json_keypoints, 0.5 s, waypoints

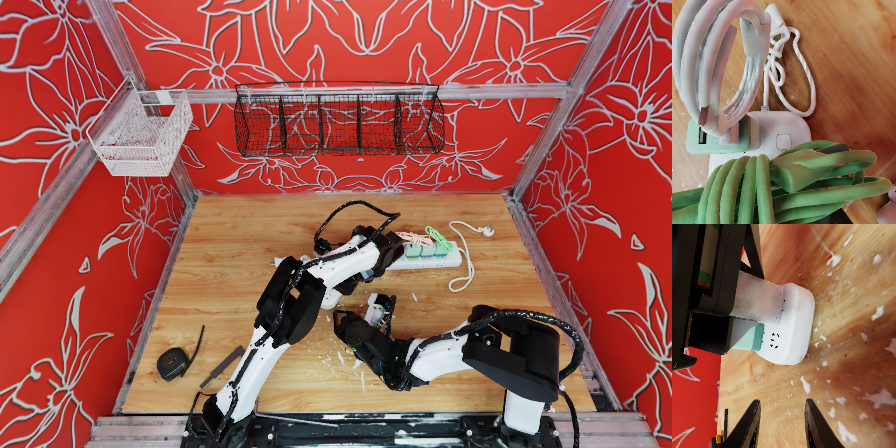R 254 58 59, 76 46 -45, -14 -56 -82, 34. L 366 76 70, 32 51 -80, 85 -52 1, 45. Camera -134 63 880, 65 1 -76, -1 -100 -1
{"right": {"points": [162.6, 2.4, 112.9, 257.9, 73.0, 80.4, 250.2, 42.9, 36.8]}, "left": {"points": [327.0, 14.6, 165.9, 393.5, 59.1, 70.7, 337.9, 92.9, 69.9]}}

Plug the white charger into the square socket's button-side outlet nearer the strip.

{"right": {"points": [160.6, 1.5, 116.0, 256.0, 71.6, 83.3, 248.4, 42.1, 40.3]}, "left": {"points": [328.2, 15.0, 166.3, 403.5, 53.3, 70.2, 327.7, 99.5, 70.2]}}
